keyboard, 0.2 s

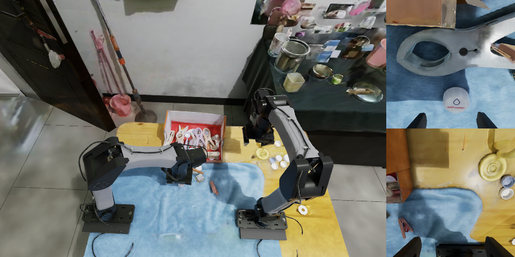R 269 743 426, 0 100 -1, 100 0 -4, 69. L -33 882 311, -1 100 -2, 100 0 -7, 54. Camera 923, 2 83 55, 100 -3 0

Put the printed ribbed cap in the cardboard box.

-
